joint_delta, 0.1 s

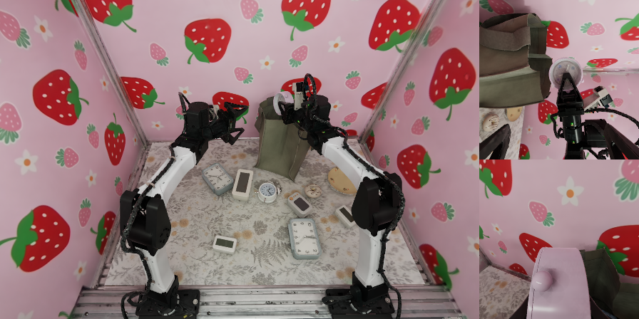R joints 16 117 106 4 -10 7, 597 -105 348, 90 43 -11, 41 -90 -13, 35. L joints -17 106 96 -2 35 -80, 498 57 358, 60 -78 -16, 6 -16 99, 95. Camera -135 56 886, 65 2 -76, 0 -100 -2

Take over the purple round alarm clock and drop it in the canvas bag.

R484581597521496571465 L497446439390477572500
